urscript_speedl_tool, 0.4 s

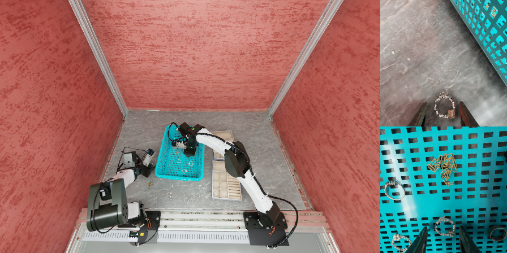R -9 855 483, -18 98 4, 15 -1 99, 42. L -232 862 403, 31 77 56, 86 2 -50, 41. Camera 880, 0 77 63, 100 0 0

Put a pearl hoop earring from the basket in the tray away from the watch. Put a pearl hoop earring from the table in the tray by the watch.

speedl(in_tool([0.000, 0.000, 0.000, 0.00, 0.00, 0.00]), a=5) # right
rq_move(145) # right
speedl(in_tool([0.000, 0.000, 0.001, -0.01, 0.00, 0.01]), a=5) # left
rq_move(145) # left
